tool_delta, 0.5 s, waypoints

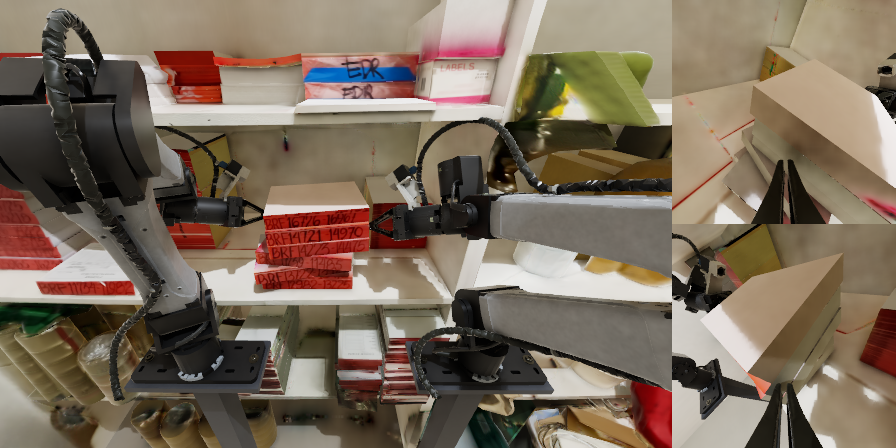R 84 267 462, -78 38 49, 62 40 68, 7. L -175 272 526, 81 33 49, 59 -37 -72, 6. Camera 430, 0 49 87, 100 0 0

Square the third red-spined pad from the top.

R474511516503497507501 L483471532499499488501
